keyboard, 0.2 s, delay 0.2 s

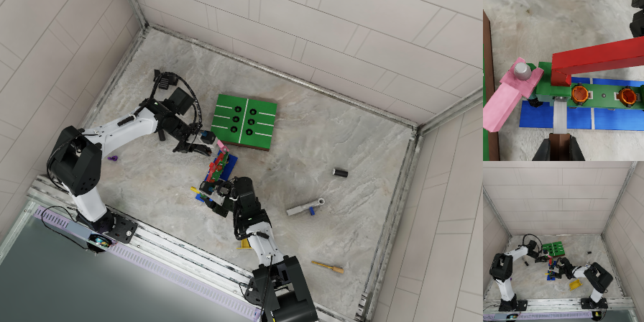R -110 931 147, -79 49 37, -42 0 -91, 46. L -114 919 279, 63 69 -34, -40 -9 -91, 15. Camera 1012, 0 97 26, 100 0 0

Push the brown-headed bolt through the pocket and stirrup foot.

R> x46 L> x15
